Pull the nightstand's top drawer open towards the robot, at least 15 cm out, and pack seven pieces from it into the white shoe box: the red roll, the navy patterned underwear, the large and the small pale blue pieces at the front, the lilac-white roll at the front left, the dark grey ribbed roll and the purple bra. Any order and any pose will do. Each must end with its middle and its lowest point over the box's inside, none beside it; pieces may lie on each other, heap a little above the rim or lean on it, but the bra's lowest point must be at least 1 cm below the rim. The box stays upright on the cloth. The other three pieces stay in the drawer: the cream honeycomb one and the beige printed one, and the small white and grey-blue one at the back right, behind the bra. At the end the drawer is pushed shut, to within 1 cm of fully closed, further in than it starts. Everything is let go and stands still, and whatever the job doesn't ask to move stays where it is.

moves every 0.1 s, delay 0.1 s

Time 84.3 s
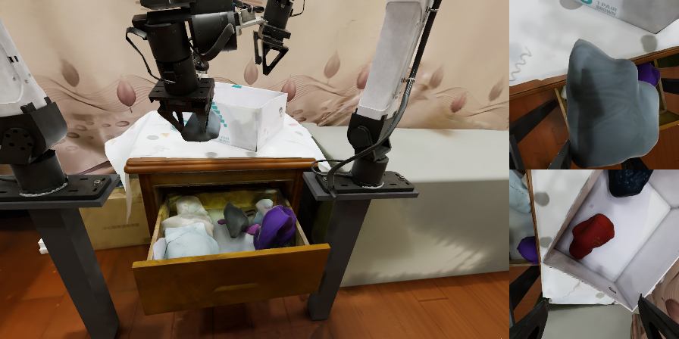C530 R507519410480597511476484596086 L471542364508592538600495491042

R524519478502490486500 L492480524505506501500
R524524473502489484500 L492478528505506502500
R528526466501488482500 L490473533505506501500
R522521476501490485500 L494479525504506501500
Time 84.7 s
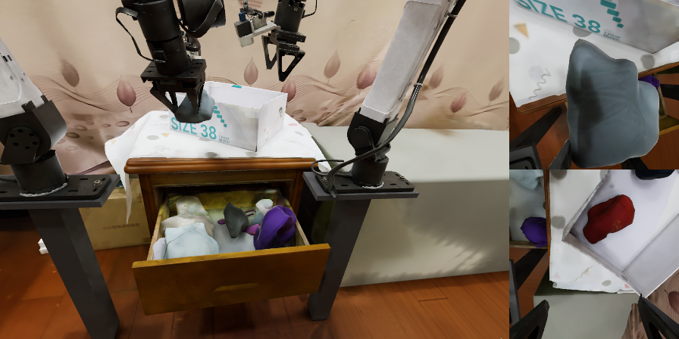C530 R513521403487598513467484593086 L468536371509591541599495489042

R518524477501490485500 L495481526504506502500
R518529472501490483500 L496482530503507503500
R520532465501489482500 L496478536503506502500
R516525476501493485500 L499485526502507502500
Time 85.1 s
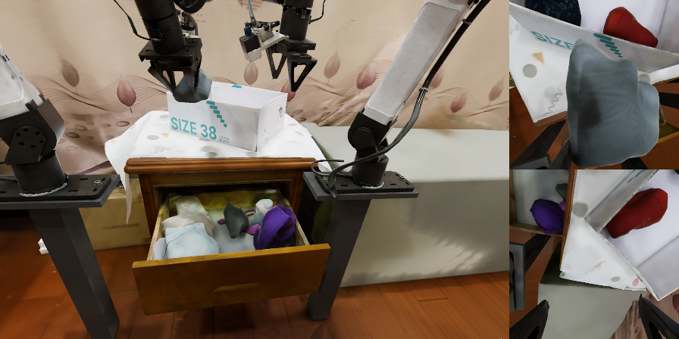C530 R518526392497599513454487588086 L465526382511588546599495486042

R513527478501495485505 L501490526501508503500
R511532474501494484505 L503492531500508503500
R512537468501493482500 L505488539501507502500
R511528478502496485500 L506494529500507502500
